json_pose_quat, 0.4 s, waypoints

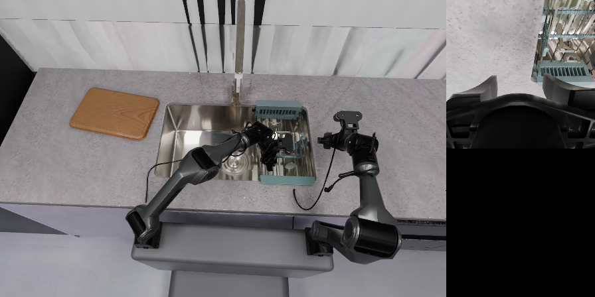R 307 -348 361, 57 2 -82, -1 100 1, 58. L 320 -154 167, 2 -30 -95, 100 0 2, 41. Camera -193 18 1177, 48 3 -87, 4 -100 -1
{"right": {"position": [0.307, -0.348, 0.361], "rotation": [0.301, -0.004, 0.953, 0.009], "gripper": 0.058}, "left": {"position": [0.320, -0.154, 0.167], "rotation": [0.113, 0.699, 0.699, -0.102], "gripper": 0.041}}

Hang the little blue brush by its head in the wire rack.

{"right": {"rotation": [0.302, -0.004, 0.953, 0.009], "gripper": 0.059}, "left": {"position": [0.315, -0.144, 0.244], "rotation": [0.177, 0.650, 0.732, -0.105], "gripper": 0.042}}
